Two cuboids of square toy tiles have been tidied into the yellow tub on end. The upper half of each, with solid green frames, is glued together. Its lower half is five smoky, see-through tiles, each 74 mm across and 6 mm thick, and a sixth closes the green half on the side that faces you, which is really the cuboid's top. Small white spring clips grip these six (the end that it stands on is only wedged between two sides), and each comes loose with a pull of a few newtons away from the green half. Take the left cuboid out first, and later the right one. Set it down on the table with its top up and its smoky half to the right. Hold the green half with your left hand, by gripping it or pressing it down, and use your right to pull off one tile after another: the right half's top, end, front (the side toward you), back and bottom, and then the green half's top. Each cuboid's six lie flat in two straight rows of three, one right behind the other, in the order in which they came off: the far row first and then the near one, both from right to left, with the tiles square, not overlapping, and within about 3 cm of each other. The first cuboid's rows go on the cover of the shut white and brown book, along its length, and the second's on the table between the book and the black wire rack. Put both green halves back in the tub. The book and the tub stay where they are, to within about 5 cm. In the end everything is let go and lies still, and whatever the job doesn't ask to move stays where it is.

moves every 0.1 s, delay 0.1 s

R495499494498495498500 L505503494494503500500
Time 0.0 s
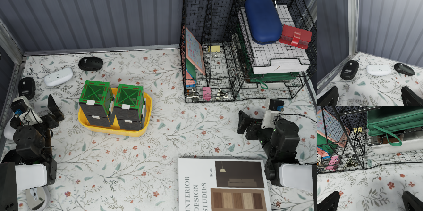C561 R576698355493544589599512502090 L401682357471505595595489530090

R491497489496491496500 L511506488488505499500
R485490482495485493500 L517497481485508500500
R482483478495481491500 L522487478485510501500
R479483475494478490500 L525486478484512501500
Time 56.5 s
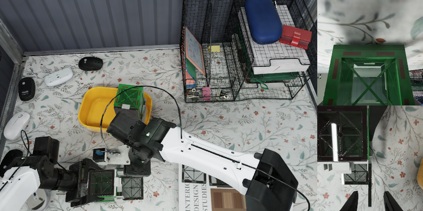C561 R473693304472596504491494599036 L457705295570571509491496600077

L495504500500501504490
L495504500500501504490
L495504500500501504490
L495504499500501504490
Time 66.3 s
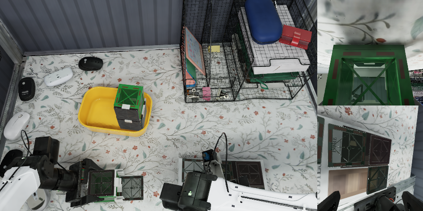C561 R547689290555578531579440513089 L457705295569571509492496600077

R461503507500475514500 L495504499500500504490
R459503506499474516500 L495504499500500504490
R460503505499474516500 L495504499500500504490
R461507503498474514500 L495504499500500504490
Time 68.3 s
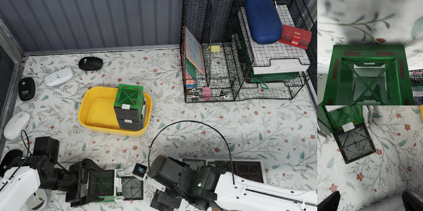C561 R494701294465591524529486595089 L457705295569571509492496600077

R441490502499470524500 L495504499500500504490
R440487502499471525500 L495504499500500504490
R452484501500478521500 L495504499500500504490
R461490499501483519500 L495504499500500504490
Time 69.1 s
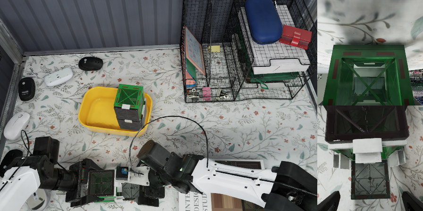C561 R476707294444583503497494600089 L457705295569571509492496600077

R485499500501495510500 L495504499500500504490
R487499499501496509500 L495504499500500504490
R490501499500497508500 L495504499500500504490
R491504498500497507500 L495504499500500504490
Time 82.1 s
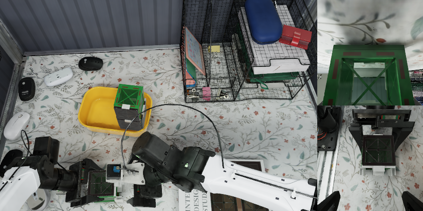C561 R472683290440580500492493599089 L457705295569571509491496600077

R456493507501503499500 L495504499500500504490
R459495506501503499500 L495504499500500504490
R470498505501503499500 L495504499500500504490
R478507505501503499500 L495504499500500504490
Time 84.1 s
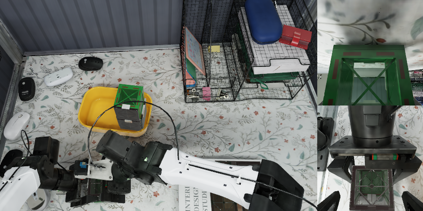C561 R454688292442581499492495600089 L457705295569571509491496600077

R495504502 L495504499500500504490
R497501502 L495504499500500504490
L495504499500500504490
L495504499500500504490
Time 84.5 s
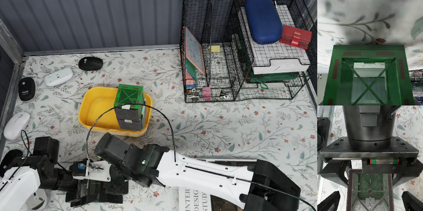C561 R452690293441581502493493600089 L457705295569571509491496600077

L495504499500500504490
L495504499500500504490
L495504499500500504490
L495504499500500504490
R501503498 L495504499500500504490
R502506497 L495504499500500504490
R502508497499499500500 L495504499500500504490
R500508498 L495504499500500504490
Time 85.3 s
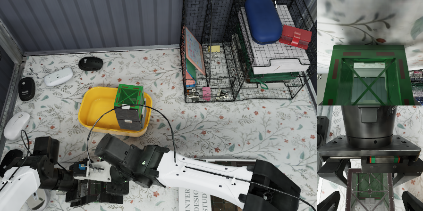C561 R453692293442581502494493600089 L457705295569571509491496600077

R498506499 L495504499500500504490
R497507499 L495504499500500504490
R498506499 L495504499500500504490
R498504499 L495504499500500504490
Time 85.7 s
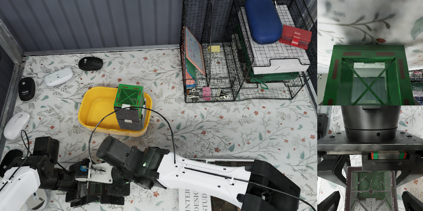C561 R453694292442581502494493600089 L457705295569571509491496600077

R498502499 L495504499500500504490
R498501499 L495504499500500504490
R499501499 L495504499500500504490
L495504499500500504490
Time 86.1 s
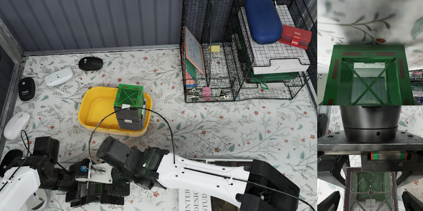C561 R453694293441581502494493600089 L457705295569571509491496600077

L495504499500500504490
L495504499500500504490
L495504499500500504490
L495504499500500504490
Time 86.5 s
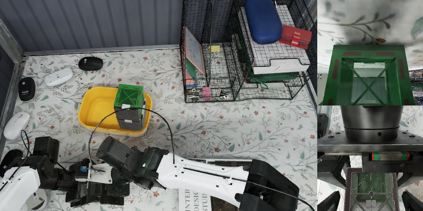C561 R453694292441581501493494600089 L457705295569571509491496600077

L495504499500500504490
L495504499500500504490
L495504499500500504490
R500501500500501500476 L495504499500500504490
R500500501500501500476 L495504499500500504490
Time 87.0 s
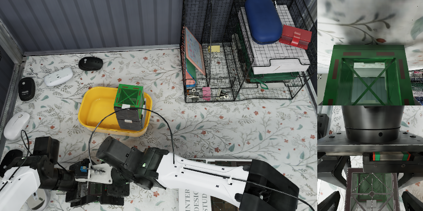C561 R453694292441581501493494600083 L457705295569571509491496600077

R500500501500500500487 L495504499500500504490
R500500500500500500491 L495504499500500504490
R501500500500500500491 L495504499500500504490
R501500500500500500491 L495504499500500504490
R500485500501500503490 L495504499500500504490
R500471500503500506490 L495504499500500504490
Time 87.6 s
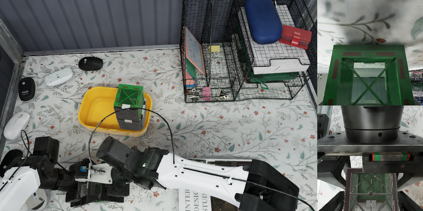C561 R453694292441581501493494600074 L457705295569571509491496600077

R513463503503500507490 L495504499500500504490
R525456505503500507490 L495504499500500504490
R528454505503500506490 L495504499500500504490
R538455502502500504490 L494504499500500504490
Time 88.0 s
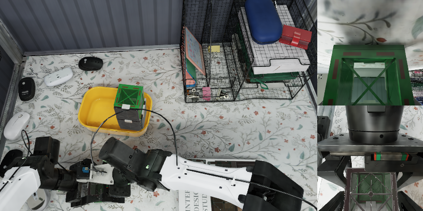C561 R454692292438578502493492599074 L458705295570571508492496600077

R548467499 L494504500500500504490
R547484493 L494504500500500504490
R545493490 L494504500500500504490
R542495492 L494504500500500504490
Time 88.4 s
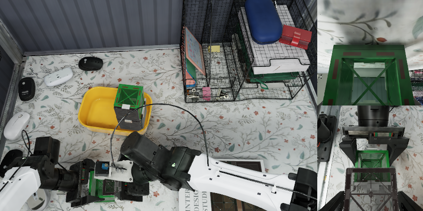C561 R467685291437578503494492599074 L458705295570571508492496600077

R540492493501499503490 L494504500500500504490
R539492494502499504490 L494504500500500504490
R537493494502499505490 L494504500500500504490
R536496495502500504490 L492492497500502505490
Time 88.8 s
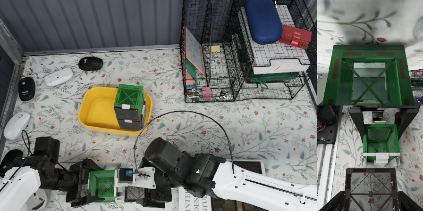C561 R482689288439579501494494600074 L458705295570571508492496600077

R535499495502501503490 L491480495501503506490
R535501496502502503490 L484470501506506510490
R535502496502502502490 L480462506510509512490
R536503496502502502490 L480462509512513510490
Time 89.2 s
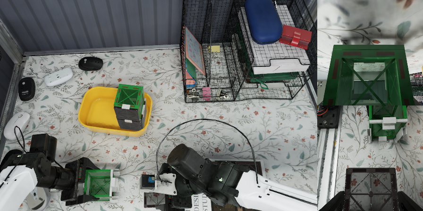C561 R495693285441580502496495600074 L452703296561579509495492600077

R536503496501501502490 L484463507512516507490
R538505495501501501490 L489467504511518505490
R539505494501501500490 L492470503510520504490
R539506492 L494471506510521504490
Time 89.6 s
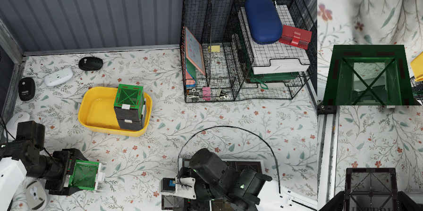C561 R507697284441581504500495600074 L443697301547588513511480597077

R539506491500500500490 L495471508511521504490
R529510493 L497471511513520504490
R519514494500498501490 L500472512514520503490
R509515494 L503473514514520503490
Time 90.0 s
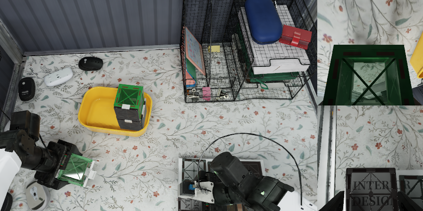C561 R518701283442581506502494600074 L437693305536592514532473591077

R504512496501498501490 L505473517515521503490
R499502500502498502490 L506473520516521503490
L508474522517521503490
L509474524518521503490
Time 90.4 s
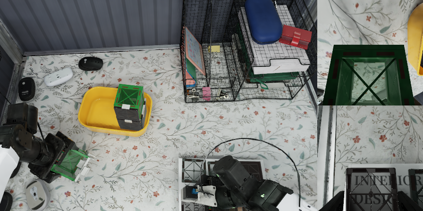C561 R519705281442581505501495600074 L434689309528594519550469581077

L510475526518521504490
L510474528519521504490
L510473529520521505490
L509473530520522506490
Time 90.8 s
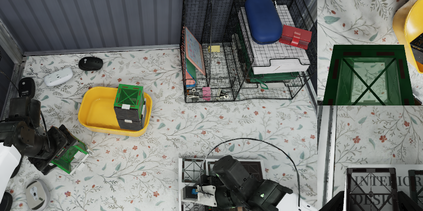C561 R519705281442581505500494600074 L433687315521594526567467566077

L510472531521522506490
L510471532521523506490
L510470533521523507490
L511469534522523507490
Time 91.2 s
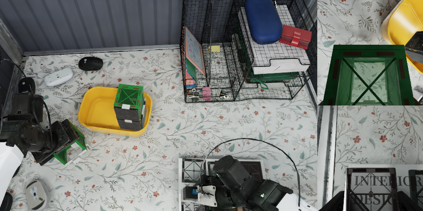C561 R519705281441581504500494600074 L432685320514593534582470549077

L512469535522523507490
L514469537522524507490
L515469538523524507490
L518470541523524508490
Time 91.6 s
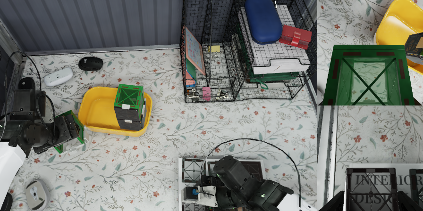C561 R520705281442581504500495600074 L431682327509589544593476529077

L520470543523524508490
L526473545523525508490
L529474547523525508490
L534476548522523506490
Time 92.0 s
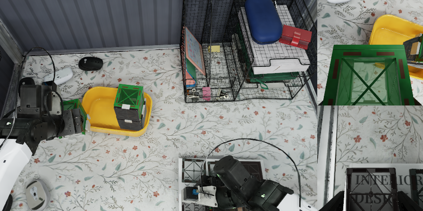C561 R520705281442581504500495600074 L433681336506584555599487509077

L536478546520521505490
L532479537517516501490
L529480533515513499490
L525480530514511497490
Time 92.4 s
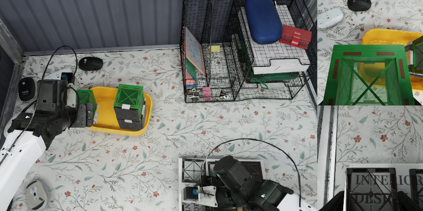C561 R520705281442581504500495600074 L439682346506579561600497493077

L525483528513510496490
L525484526512510495490
L524481522511510494490
L522482518510509494490
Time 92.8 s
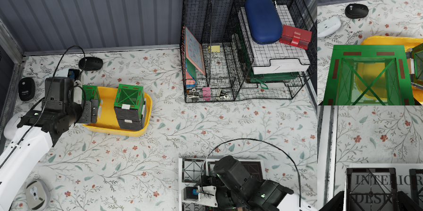C561 R520705281442581504500495600074 L440684351506576564600501490077

L521484515509509493490
L521486514508508493490
L521488514508508493490
L521490513507508493490
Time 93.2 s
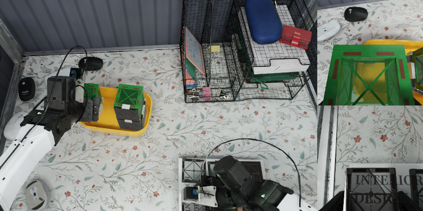C561 R520705281442581504500495600074 L441685353506575566599502490077

L521488512507508493490
L521484511507508493490
L520481511508508493490
L520480510508508493490
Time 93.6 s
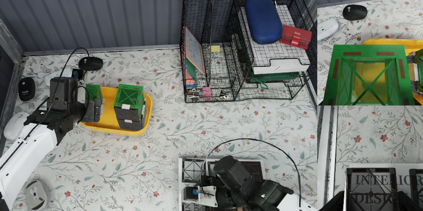C561 R520705281442581504500495600074 L441687354505576565599502489077

L520481510507508493490
L520481509507508493490
L519482508506508493490
L516483507505507493490
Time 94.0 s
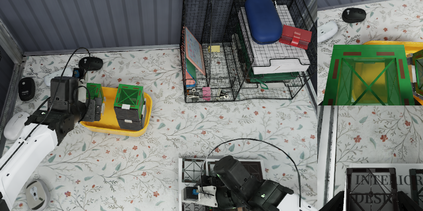C561 R520705281442581504500495600074 L442687354506574566599502488077

L512485505504505494490
L508487504504504496490
L505490503503502497490
L502494501
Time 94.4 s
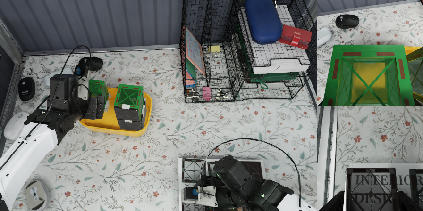C561 R520705281442581504500495600074 L446684356513572568599498483077

L500495500
L499496500
L498496499
L498497499
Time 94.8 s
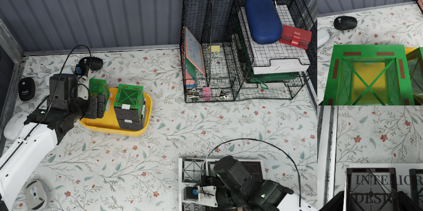C561 R520705281442581504500495600074 L447683356515571569598496482077

L498498500
hold
L499502500
L499502500
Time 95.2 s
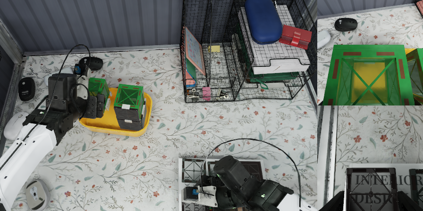C561 R520705281442581504500495600074 L447682356515570570598497482077

L499502500
L499502500
L499502500
hold
L499502500
hold
R499500501500500501514 L501507503501500500490
R499500500500500500509 L502511506503501500490
R500500500500500500505 L502521506503501500490
L501534503
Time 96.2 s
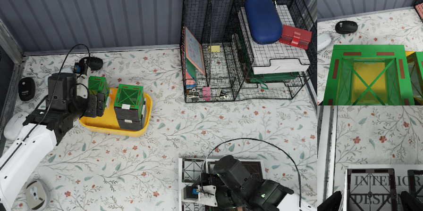C561 R519705281441581505500494600084 L447681357515569571598497482077

L500544500498502501490
L500547499497502502490
R499492501503500503500 L500545498497502502490
R497483503506500506500 L500542497497503501490
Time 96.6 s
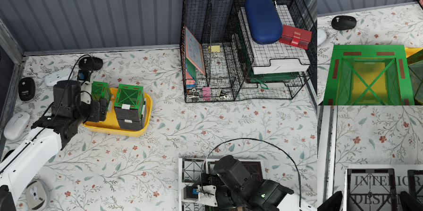C561 R519704282441580505500494600082 L447690358515568572598497482077

R503474504506500505507 L500536498497502501490
R509471505503500501507 L500530498498502501490
R521474507499500497505 L500527497498502501490
R531480507497499493500 L500527494497502501490
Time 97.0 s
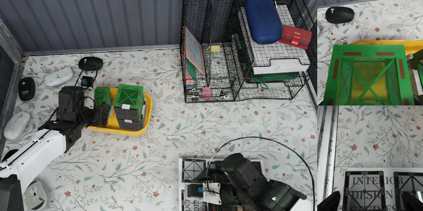C561 R520696284436576512502487599088 L447698358515569571598498481077

R539487503495498491500 L500525494496502501490
R540489499494495490500 L499522494496502501490
R539488496494494491500 L500519494496502500514
R538488495493493491500 L500517494496501500514
